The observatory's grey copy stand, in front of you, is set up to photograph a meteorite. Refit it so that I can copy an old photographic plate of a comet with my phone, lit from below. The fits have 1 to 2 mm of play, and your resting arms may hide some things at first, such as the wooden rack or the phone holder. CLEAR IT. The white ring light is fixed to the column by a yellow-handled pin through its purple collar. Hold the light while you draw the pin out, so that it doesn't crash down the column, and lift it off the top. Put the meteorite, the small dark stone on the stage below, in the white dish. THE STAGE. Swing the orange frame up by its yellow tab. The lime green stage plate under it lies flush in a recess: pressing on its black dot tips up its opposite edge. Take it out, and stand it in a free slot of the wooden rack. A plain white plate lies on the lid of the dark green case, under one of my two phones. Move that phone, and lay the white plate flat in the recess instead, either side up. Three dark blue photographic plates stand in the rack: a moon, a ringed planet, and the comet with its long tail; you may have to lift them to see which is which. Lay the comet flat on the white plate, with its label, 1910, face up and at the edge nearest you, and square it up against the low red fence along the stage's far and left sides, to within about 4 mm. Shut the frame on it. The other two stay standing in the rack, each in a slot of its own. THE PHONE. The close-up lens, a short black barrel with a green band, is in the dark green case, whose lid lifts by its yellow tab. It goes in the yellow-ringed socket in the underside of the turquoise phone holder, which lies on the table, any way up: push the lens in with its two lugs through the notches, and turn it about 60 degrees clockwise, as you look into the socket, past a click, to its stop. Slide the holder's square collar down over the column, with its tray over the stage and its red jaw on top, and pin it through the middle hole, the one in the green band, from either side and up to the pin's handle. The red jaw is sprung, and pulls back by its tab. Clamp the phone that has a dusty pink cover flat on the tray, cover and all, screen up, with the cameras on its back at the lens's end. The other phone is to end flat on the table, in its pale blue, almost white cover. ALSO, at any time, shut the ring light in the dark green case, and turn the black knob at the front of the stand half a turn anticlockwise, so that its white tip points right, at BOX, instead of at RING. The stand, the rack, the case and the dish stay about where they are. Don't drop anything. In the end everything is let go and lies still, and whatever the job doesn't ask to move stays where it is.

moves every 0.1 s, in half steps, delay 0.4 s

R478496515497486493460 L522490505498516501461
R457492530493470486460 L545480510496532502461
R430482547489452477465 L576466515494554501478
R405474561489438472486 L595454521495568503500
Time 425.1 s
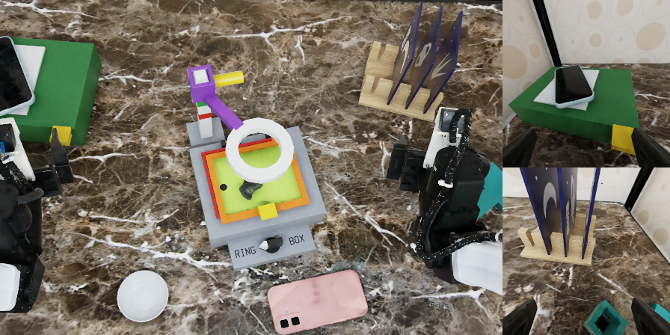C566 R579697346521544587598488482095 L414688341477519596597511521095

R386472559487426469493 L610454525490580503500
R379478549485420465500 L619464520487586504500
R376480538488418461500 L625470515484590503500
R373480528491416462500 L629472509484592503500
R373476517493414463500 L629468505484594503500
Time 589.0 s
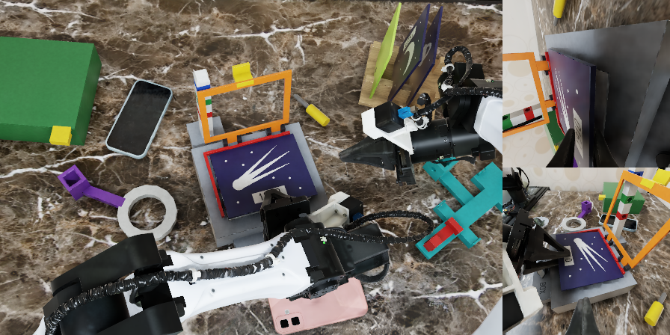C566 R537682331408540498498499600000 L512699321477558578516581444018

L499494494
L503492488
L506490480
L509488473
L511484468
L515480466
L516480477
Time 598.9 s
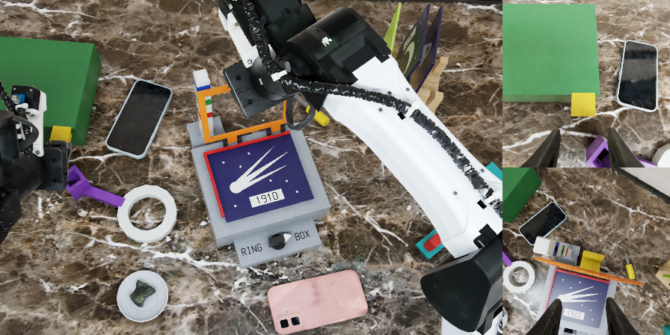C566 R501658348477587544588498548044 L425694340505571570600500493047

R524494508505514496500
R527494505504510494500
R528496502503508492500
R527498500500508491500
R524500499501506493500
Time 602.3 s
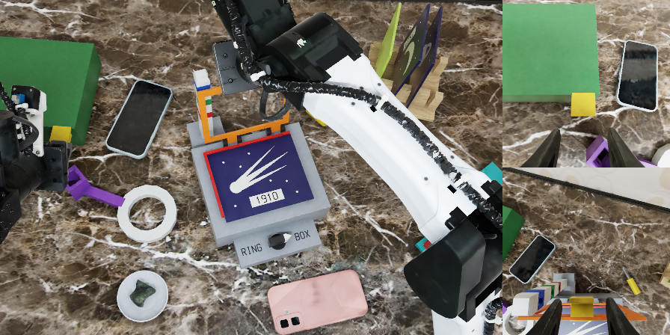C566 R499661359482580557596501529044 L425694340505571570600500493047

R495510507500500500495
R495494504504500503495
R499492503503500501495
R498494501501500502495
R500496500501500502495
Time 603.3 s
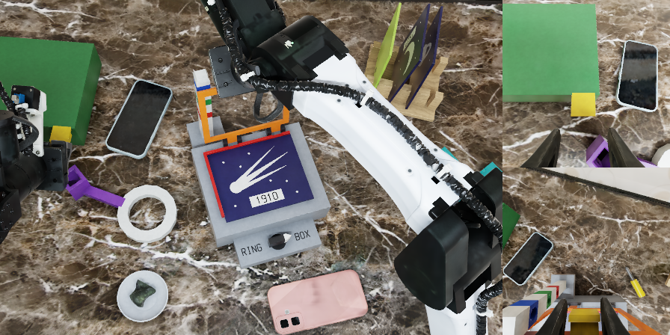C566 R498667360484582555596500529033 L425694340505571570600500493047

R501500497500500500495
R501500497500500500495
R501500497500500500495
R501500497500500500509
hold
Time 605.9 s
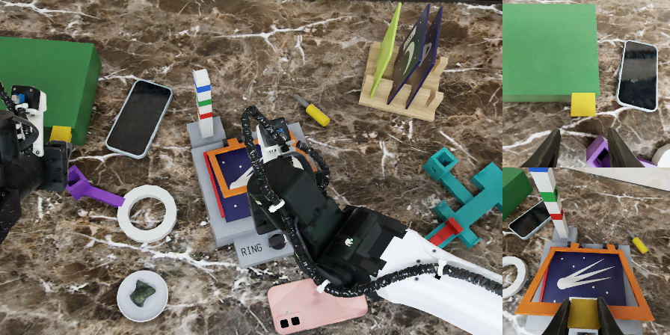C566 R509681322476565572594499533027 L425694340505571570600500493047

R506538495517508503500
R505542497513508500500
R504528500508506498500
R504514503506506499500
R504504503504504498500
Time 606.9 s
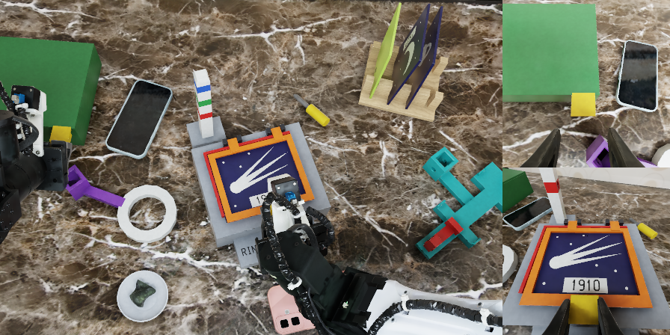C566 R511696316473550582595501531026 L425694340505571570600500493047

hold
R496500500
R496500500
hold
hold
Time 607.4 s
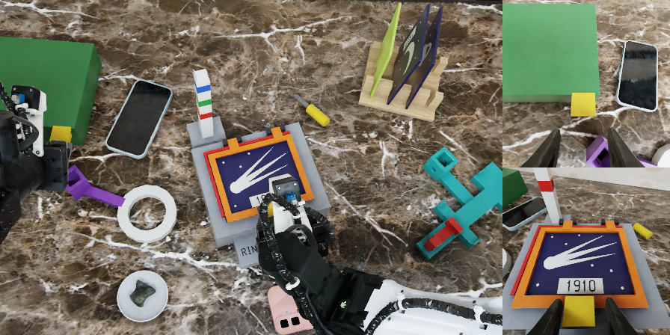C566 R512696316476550583596499528043 L425694340505571570600500493047

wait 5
R501490488 L500512513
R505480478 L500524527
R510470466 L499536538
R520460459 L500536547
R534458459 L498518547507500501500
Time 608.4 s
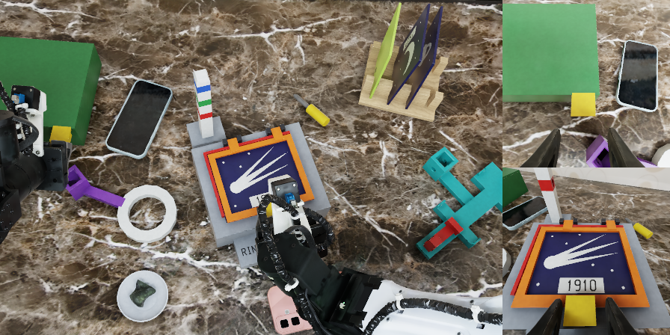C566 R512696316476550583596499528043 L425694340505571570600500493047

R547462460494504496500 L501504548512500501500
R582458487490504494500 L500492538512500501500
R610454511486500489500 L500488529509500500500
R627452528484496485500 L501488520507500501500
R625460524480490481500 L501490515
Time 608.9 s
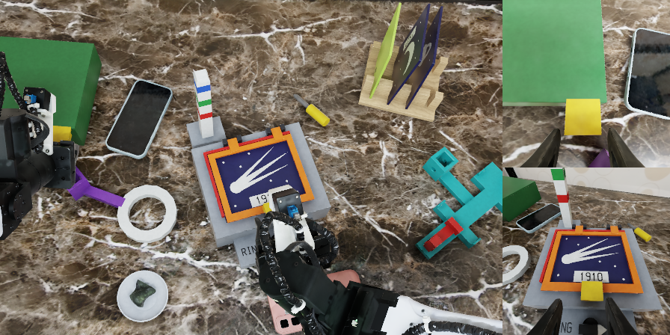C566 R511689309472548583595501531043 L425703344505574567600500493047

R610464516477480480500 L500492513
R600458514476474483500 L501494511
R592456511475472485500 L501496511503500501495
R580456506476468487500 L501498506500500500495
R564460500478466491500 L500500504500500500495
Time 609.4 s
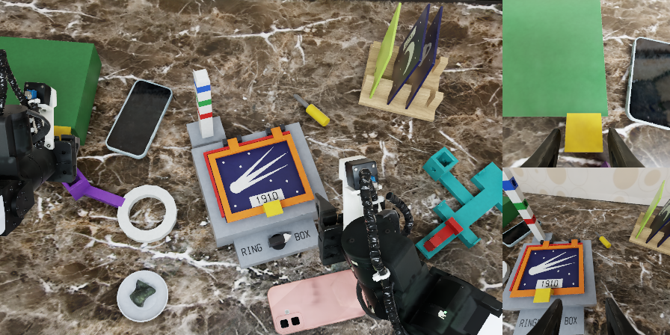C566 R534675315478550584597503524043 L425702346505572569600500493047

R555466498480466494500 L500500500500500500495
R539472494481468498500 L501502497500500500495
R530474494484470499500 L501502497498500501495
R520476490489474501500 L501502497498500501495
R514478491492478502500 L499502498498500501495
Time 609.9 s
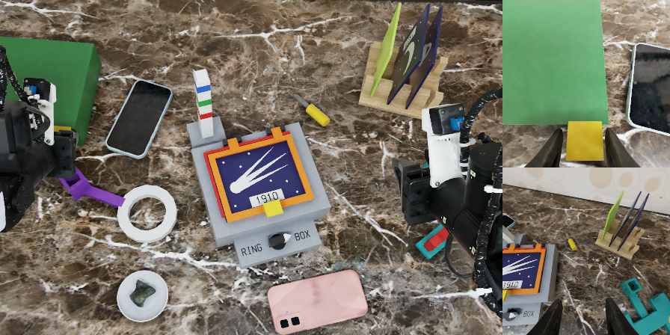C566 R558663323481560578597498525043 L425702348504571570600500493041

R500486487493482503500 L499502498500500500495
R493492486495486503500 L499502498500500500495
R489494486497488504500 L499502498500500500495
R491494486498492505500 L496502497498500501495
R492492488500494504500 L498502496498500501495
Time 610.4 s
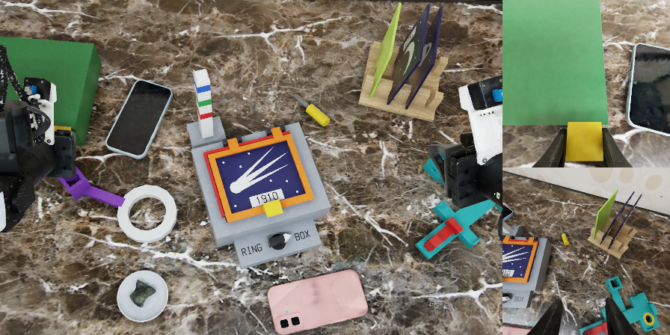C566 R568658326476566572594498533043 L425701348504571570600500493033

R491492491500494504500 L498502496498500501495
R494490492 L498502496498500501508
R497490495 L499502498
R498492496 L499502498
R499496498 L499502498
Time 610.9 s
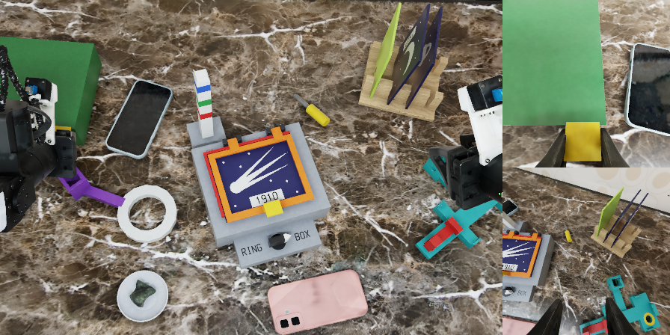C566 R567658325473567569593499537043 L426701348505571570600500493030

L499502498
hold
hold
hold
hold
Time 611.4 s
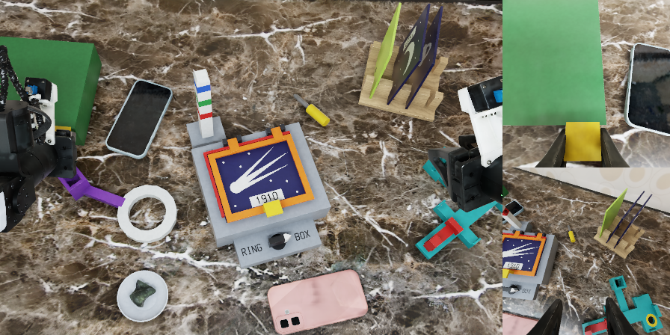C566 R566657324471567569592500539043 L426701348505571570600500493030

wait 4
L499482498
L498464501
L500436504
L500414509
L501394520508500498500
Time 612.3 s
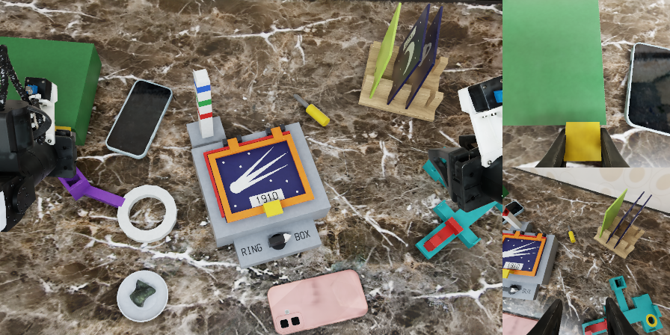C566 R566657324471567569592500539044 L425701348505571570600500493030

L503382530511498499500
L504378540513498498500
L505374551517498498500
L505370562519498498500
L505374571521498499500
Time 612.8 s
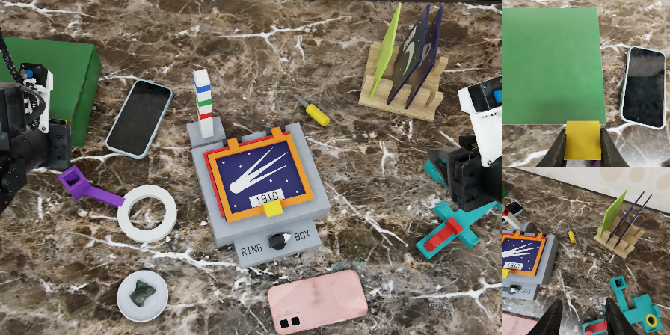C566 R566657324471567569592500539044 L425694348504576565600501493030

L507386579519498498500
L506402581517498498500
L507412588514498498500
L509418591514498498500
L508424596515498499500
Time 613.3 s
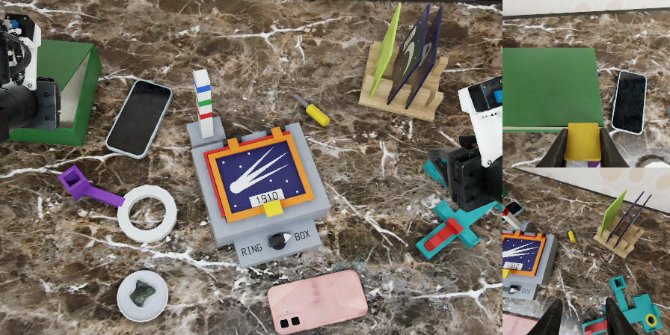C566 R566657324471567569592500539044 L426676355504576565600501493030

L509434598515500499500
L509446598513500498500
L510456599510500497500
L509468598508498498500
L509478598506498499500
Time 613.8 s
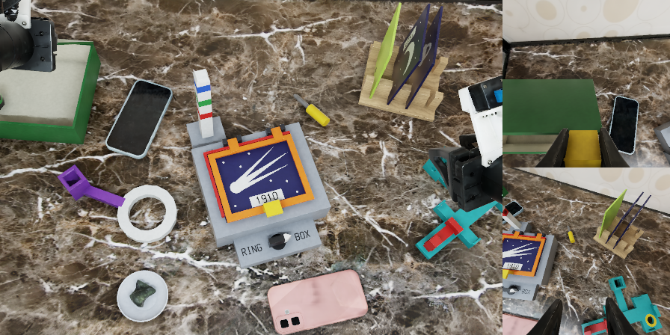C566 R566657324471567569592499539044 L427662370504574567600501493030

L509490591
L509498589
L507506570
L506512555
L507514541
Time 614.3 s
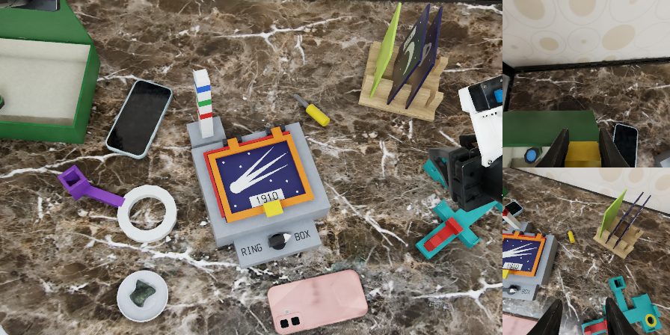C566 R566657324471567569592499539044 L428654389504572570600501492030

L507516541
L506516530
L505514515
L505514502496498495500
L505514502496498495500
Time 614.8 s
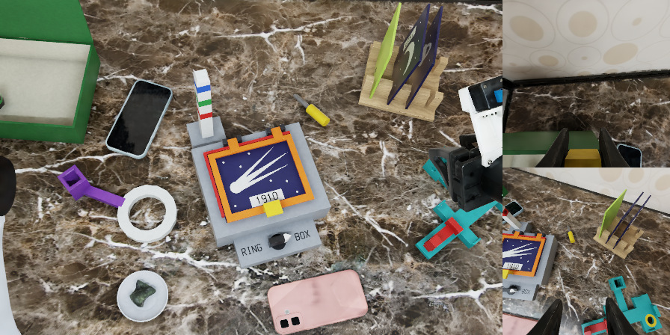C566 R566657324471567569592499539044 L429653402504571571600502492030

L505514502496498495518
L505514502496498497518
L505510506498500496511
L506504508
L506496508
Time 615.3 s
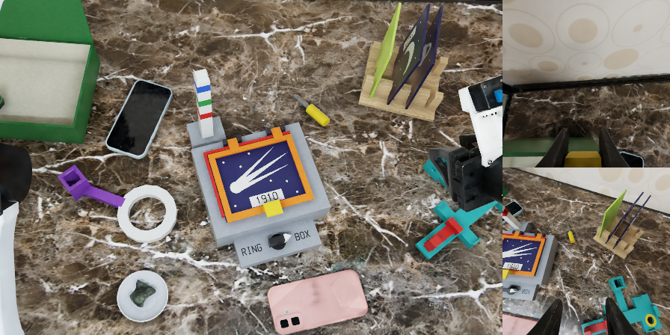C566 R566657324471567569592499539044 L429653404504570571600502493033

L506490508
L505490506
L503492507
L503492505
L504494505
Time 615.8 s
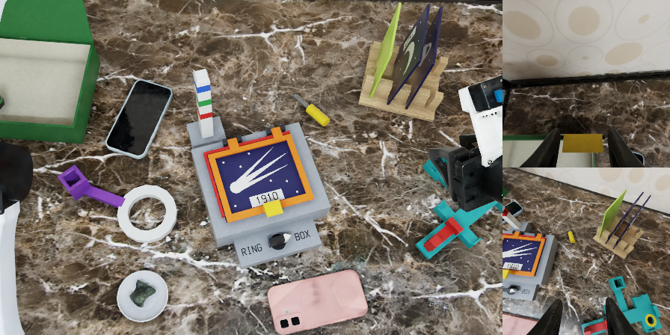C566 R566657324471567569592499539044 L428656404503572569600502494047

L504496503
L503498501
hold
hold
hold
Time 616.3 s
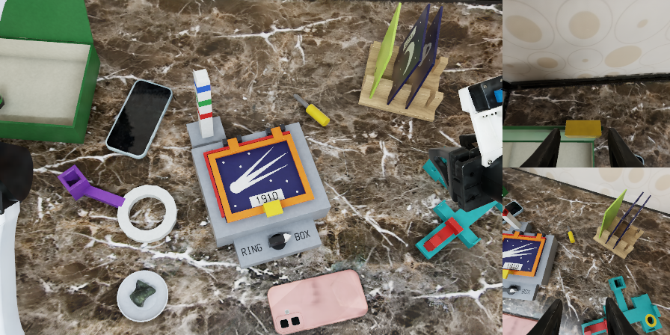C566 R566657324471567569592499539044 L429655405504571571600501494047

R522522505491496495525 L500488491502500499500
R543544510482492491524 L498478483
R567574519471488485513 L499462474
R544558512474486488500 L498464472504500500500
R545560511473480486500 L498448463
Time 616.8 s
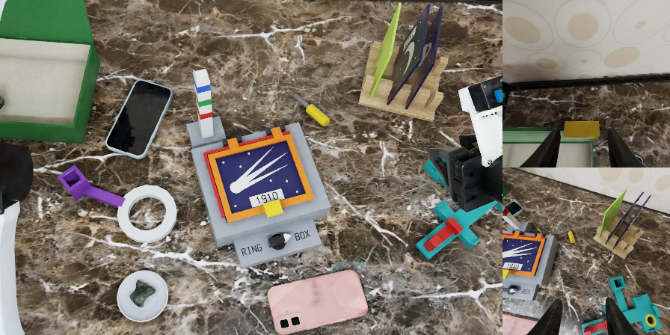C566 R567657324472567569592499539049 L429655405504571571600501493047

R523532502484482490500 L497446466
R512518503491484495500 L499446470507500501500
R499508494495490498500 L498460477
R493500495496492502500 L498508483494500501500
R491500495495494504500 L498544487483500502500
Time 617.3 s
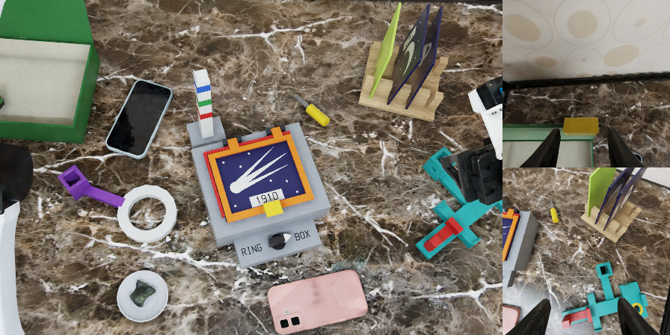C566 R578668328476578558591498541067 L429654403505571570600500493047

R493500495495496504500 L499542489485500501500
R492500497497496504500 L498524492489500501500
R495502498 L498508496
R497502499
L499480498
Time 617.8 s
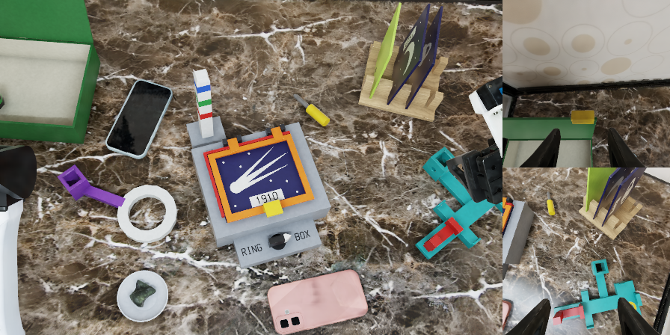C566 R580670328476580555589496545067 L429646401505567574600501493047

L499460498512500501500
L499460498512500501500
L499466498509500500500
L499482498
L499488498
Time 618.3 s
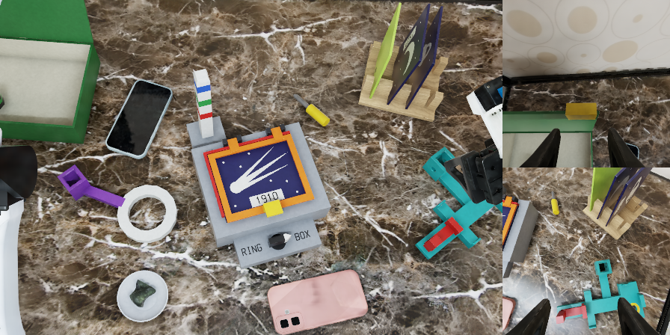C566 R579670327474580553589498546067 L429653400505572569600500493047

L500492500
hold
hold
hold
L498500501
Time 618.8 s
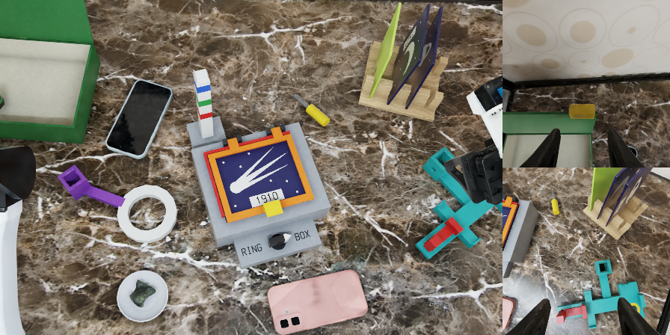C566 R579670327474580554589498546067 L429648400505570572600500493047

L493500499
L486502498
L478508495494500501500
L470522492487500502500
L462520485487500502500
L458502482494500501500
